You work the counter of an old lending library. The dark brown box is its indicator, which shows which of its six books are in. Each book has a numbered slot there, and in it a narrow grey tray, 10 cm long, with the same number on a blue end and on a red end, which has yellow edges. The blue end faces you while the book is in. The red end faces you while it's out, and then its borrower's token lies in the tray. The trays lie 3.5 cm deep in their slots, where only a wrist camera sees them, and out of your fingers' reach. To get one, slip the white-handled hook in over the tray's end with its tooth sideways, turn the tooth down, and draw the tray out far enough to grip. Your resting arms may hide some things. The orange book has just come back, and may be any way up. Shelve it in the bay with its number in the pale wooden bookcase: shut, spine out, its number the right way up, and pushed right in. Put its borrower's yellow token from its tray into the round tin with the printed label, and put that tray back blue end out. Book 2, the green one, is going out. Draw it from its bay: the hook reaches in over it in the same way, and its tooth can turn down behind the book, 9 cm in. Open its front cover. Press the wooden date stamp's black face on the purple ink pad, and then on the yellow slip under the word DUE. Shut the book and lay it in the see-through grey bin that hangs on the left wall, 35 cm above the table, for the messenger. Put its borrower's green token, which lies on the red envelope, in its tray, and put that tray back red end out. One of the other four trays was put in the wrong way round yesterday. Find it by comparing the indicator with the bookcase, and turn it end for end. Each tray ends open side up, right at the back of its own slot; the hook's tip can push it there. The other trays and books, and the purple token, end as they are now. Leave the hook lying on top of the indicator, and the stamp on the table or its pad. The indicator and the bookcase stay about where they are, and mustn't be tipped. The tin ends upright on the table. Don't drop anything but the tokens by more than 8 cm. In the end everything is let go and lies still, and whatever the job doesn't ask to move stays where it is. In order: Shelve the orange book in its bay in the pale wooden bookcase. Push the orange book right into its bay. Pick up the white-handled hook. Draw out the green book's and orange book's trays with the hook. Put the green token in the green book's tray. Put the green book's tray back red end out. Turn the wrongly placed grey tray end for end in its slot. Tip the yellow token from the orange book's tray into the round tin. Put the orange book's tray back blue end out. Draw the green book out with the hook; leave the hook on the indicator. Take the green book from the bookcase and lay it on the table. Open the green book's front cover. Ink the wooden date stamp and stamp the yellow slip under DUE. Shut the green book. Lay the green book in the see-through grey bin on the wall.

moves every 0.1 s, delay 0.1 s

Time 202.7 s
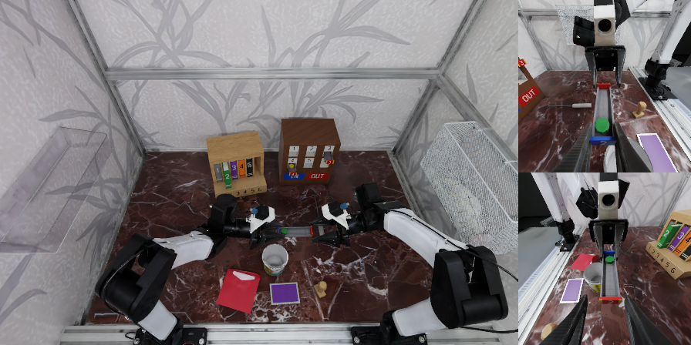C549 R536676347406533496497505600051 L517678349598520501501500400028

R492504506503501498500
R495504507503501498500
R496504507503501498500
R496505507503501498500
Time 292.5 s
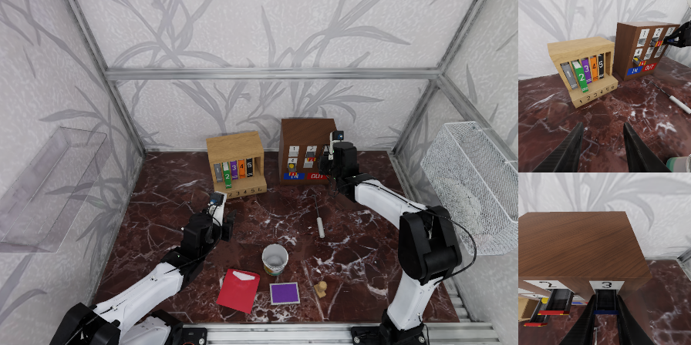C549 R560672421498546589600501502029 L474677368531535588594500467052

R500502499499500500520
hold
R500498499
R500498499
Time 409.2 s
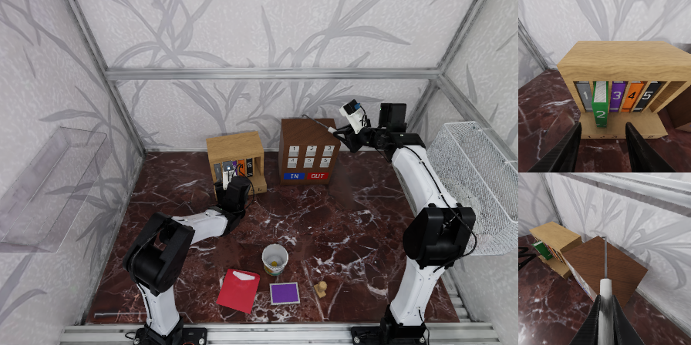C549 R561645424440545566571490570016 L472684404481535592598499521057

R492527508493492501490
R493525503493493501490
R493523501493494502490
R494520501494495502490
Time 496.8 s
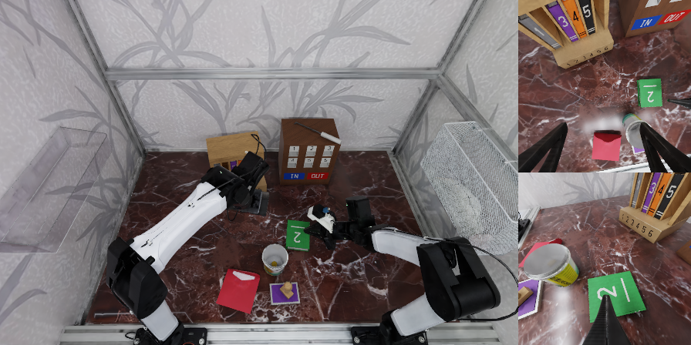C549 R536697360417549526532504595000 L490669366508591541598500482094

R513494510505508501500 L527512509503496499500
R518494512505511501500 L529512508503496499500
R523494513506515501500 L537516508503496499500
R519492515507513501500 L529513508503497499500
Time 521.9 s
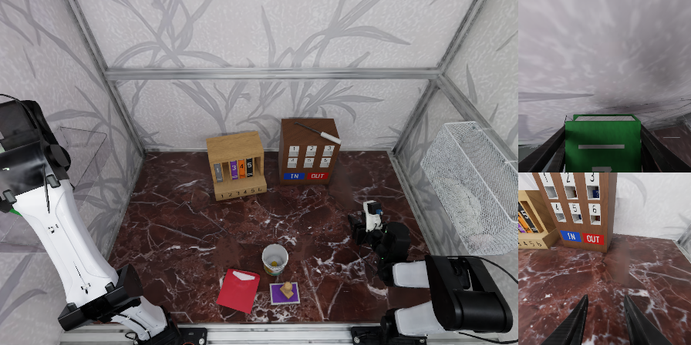C549 R581696374476531592597501525049 L368601334412546511514503599080

L496503495502499497490
L498504498501500497490
L498506500501501496490
L498508502501501495490
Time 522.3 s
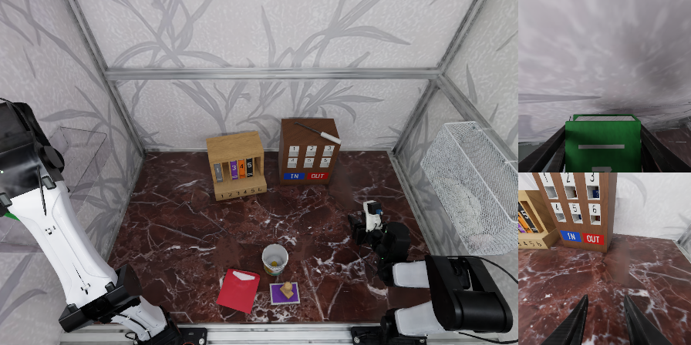C549 R581696374476531592597501525049 L367601332413548510513502599080

L497511503500501495490
L498512503500501494490
L498512503501501494490
L498513503501501495490
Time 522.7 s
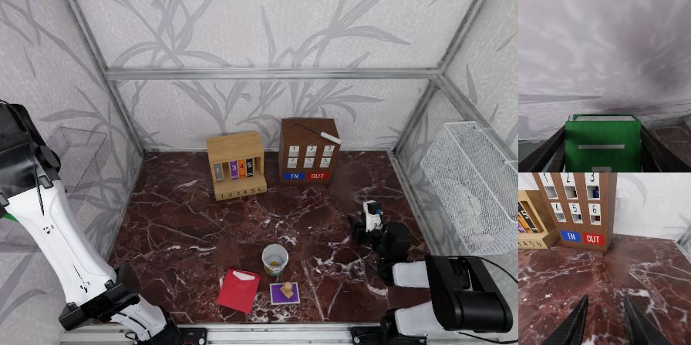C549 R581696374476531592597501525049 L366603332415551510513502599080

L499513504501501496490
L500513504501501497490
L501508501503501499490
L502502498505500501490
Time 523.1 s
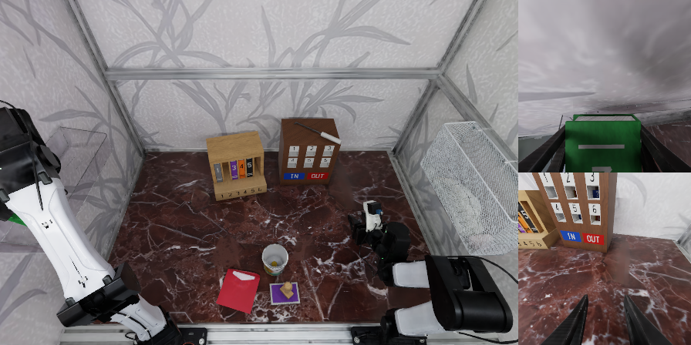C549 R581696374476531592597501525049 L365610334418557508514506599080

L502499497506500501490
L502498499506500502490
L501501500505500502490
L501503500505500501490
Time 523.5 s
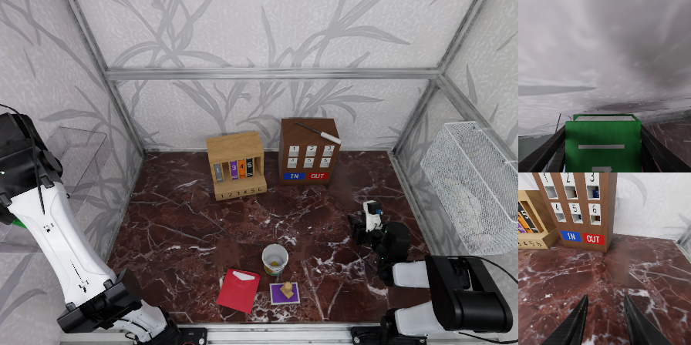C549 R581696374476531592597501525049 L365612333418557508513505599080

L501503500505500502490
L502501500505500502490
L502502500505500502490
L501498500506500502490
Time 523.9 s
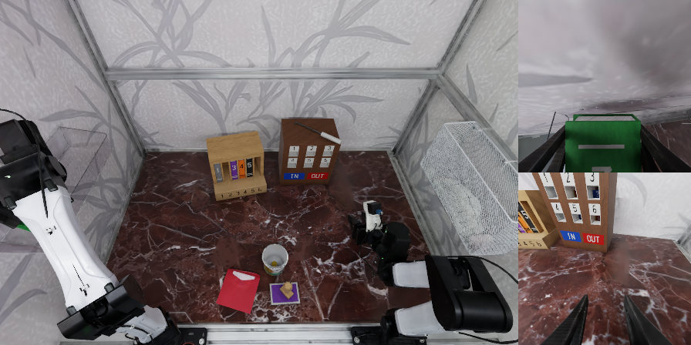C549 R581696374476531592597501525049 L365615333418557508514505599080

L501499500505500502490
L501500500505500502490
L502502499505500502490
L502503499505500502490
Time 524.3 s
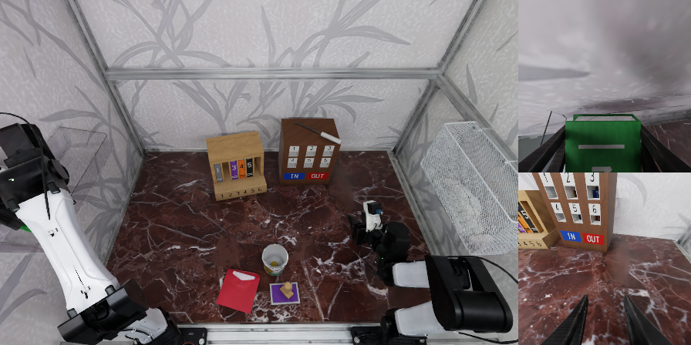C549 R581696374476531592597501525049 L365618333418557508514505599080

L502500499505500502490
L501499500505500502490
L501503500504500501490
L501503500504500501490
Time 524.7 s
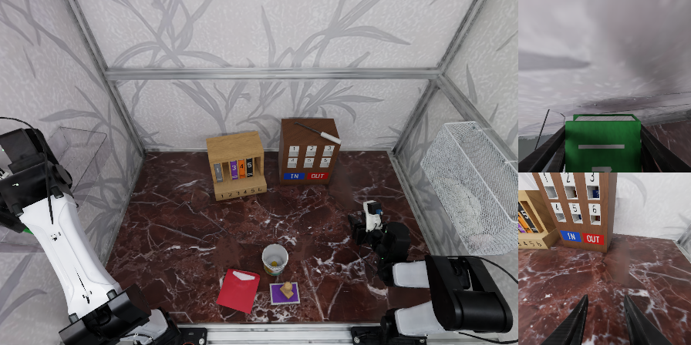C549 R581696374476531592597501525049 L365618333417555510514503599080

L501504500
L500505501
L500506501
L501506501
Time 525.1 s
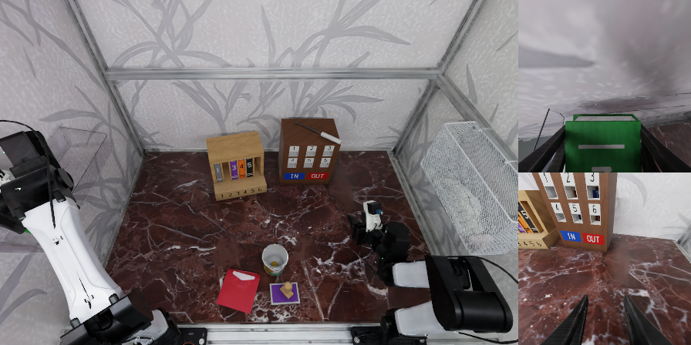C549 R581696374476531592597501525049 L365618333416554511513501599080

L500500500500500500490
hold
hold
hold
L500500500500500500515
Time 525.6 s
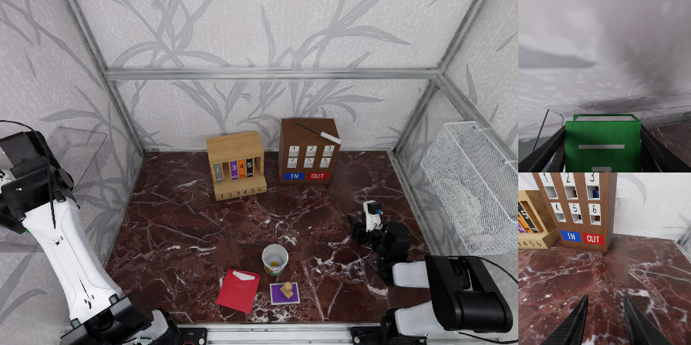C549 R581696374476531592597501525049 L365618333416554511513500599080

L500500500500500500515
L500500500500500500514
hold
hold
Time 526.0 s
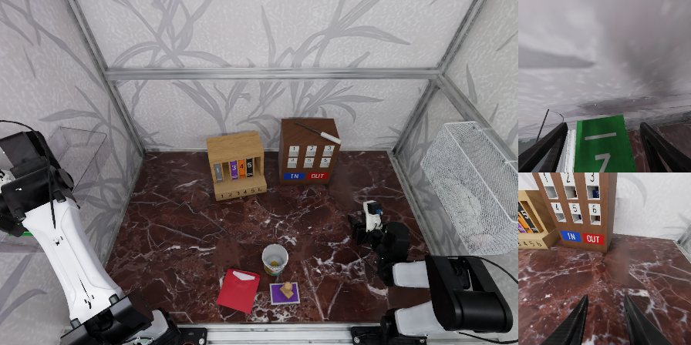C549 R581696374476531592597501525049 L365618333416554511513500599093

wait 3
L502496500
L504491500
L508480500
L511473499499500498500
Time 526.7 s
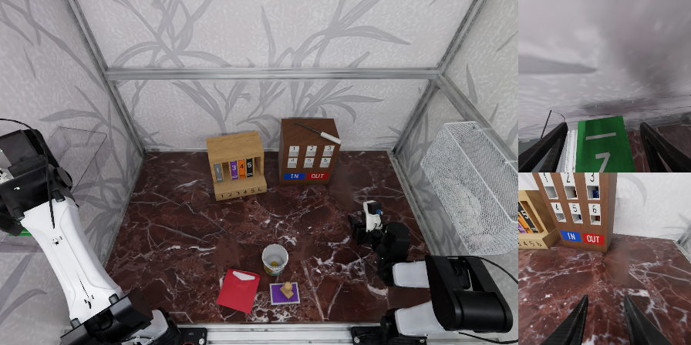C549 R581696374476531592597501525049 L365616333416553511513500599094

L518473504498502497500
L523480506497504496500
L530495514494509495500
L533505520493512495500
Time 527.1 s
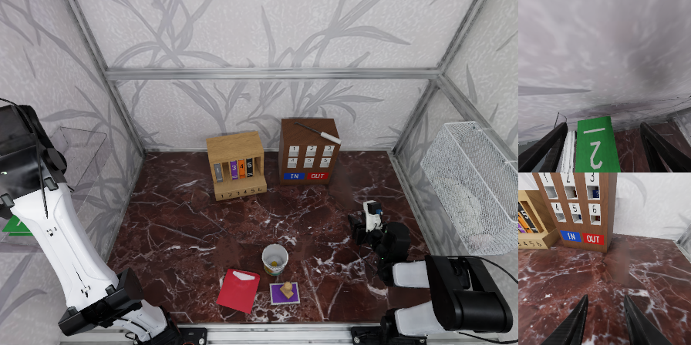C549 R581696374476531592597501525049 L370603336416551517517495598094

L528510518493510496500
L528510520494511497500
L529508522496512498500
L528505522497512499500
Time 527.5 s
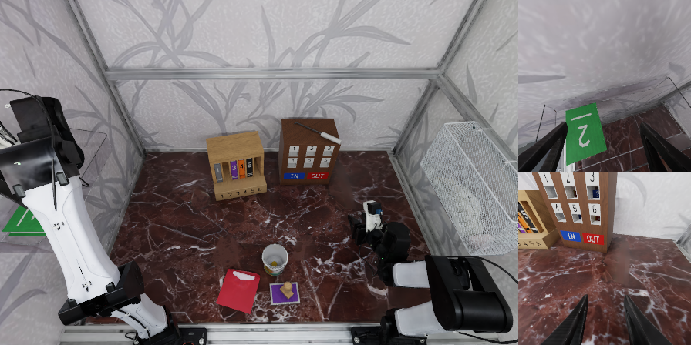C549 R581696374476531592597501525049 L381604345421554528533499595094

L530504523498513500500
L532504523498513500500
L527504519498511500500
L519502512499507500500
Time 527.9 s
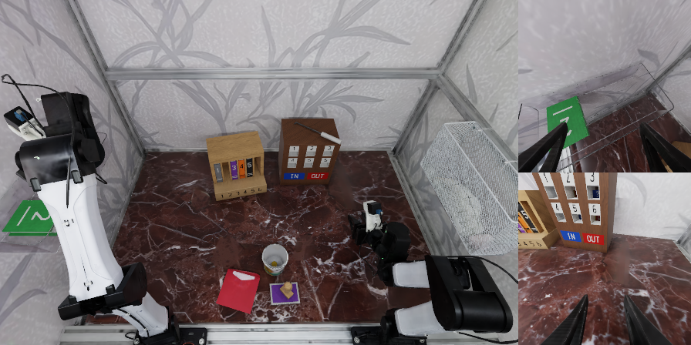C549 R581696374476531592597501525049 L391604353426555540547499588094

L512503506499506500500
L511503505499507500500
L517505508500513500500
L524502511502519501500
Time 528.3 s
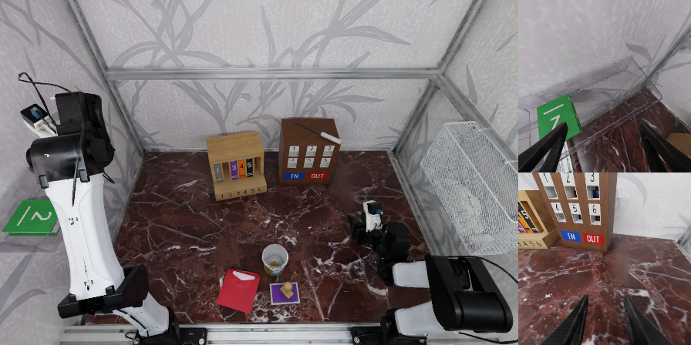C549 R581696374476531592597501525049 L393606355428556542551502586094

L530500513503525501500
L533496517505528501500
L534497520505530501500
L536500523504531501500
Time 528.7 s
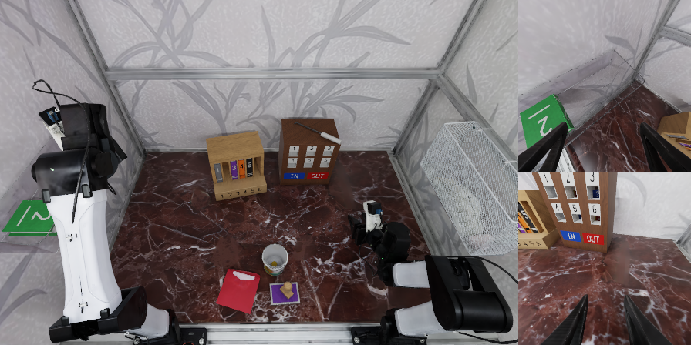C549 R581696374476531592597501525049 L401608357439555557569501572094

L537507523504532501500
L538513523504532501500
L537520521505531501500
L537522521506530501500
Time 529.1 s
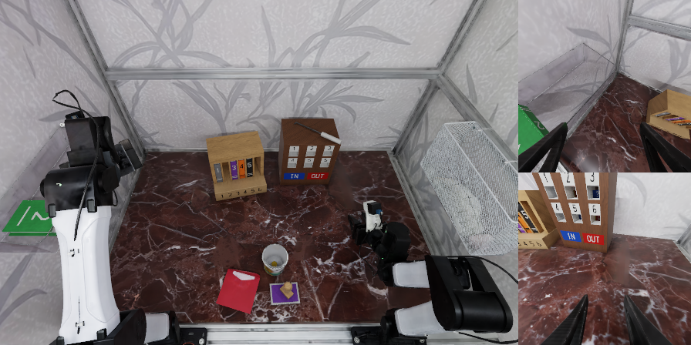C549 R581696374476531592597501525049 L410616361457557570586501552094

L531515519507525501500
L530515519508525501500
L529515519508524501500
L527516515507522501500
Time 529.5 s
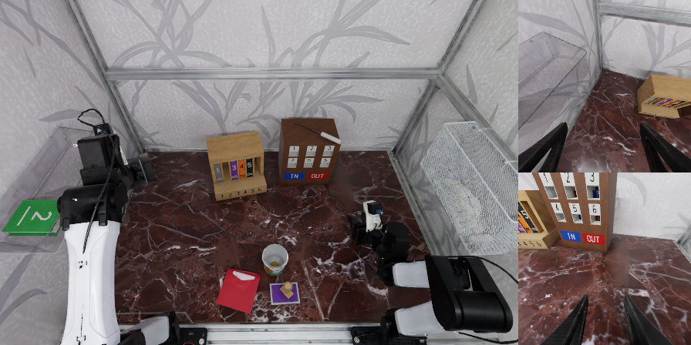C549 R581696374476531592597501525049 L417626365473557578595501532094

L526511514507521501500
L523507512508518501500
L520505510508516501500
L517504508507514500500
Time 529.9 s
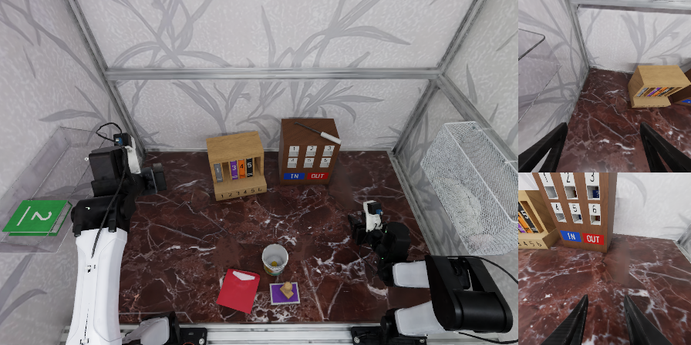C549 R581696374476531592597501525049 L422633368486556582599500517094

L514501507506512500500
L512499505506510500500
L511499504505509500500
L511500503505508500500
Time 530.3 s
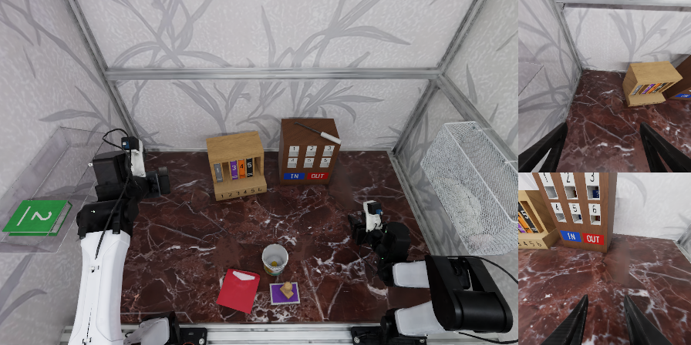C549 R581696374476531592597501525049 L425636370492554584600500509094

L510500503505508500500
L510501503504508501500
L509499502504507501500
L508497501504506500500
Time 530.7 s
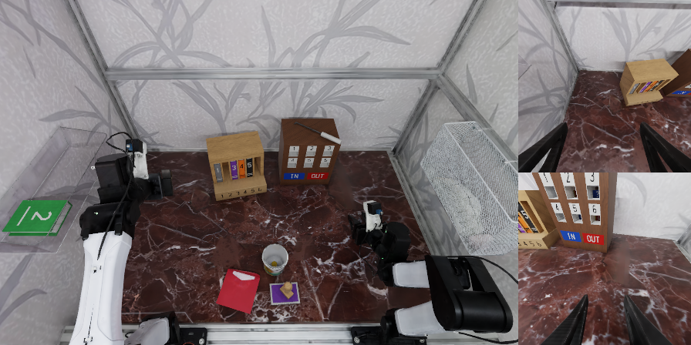C549 R581696374476531592597501525049 L426637370495554584600500505094

L507496501504505500500
L506496500504504500500
L505495500504504500500
L505496499503504500500
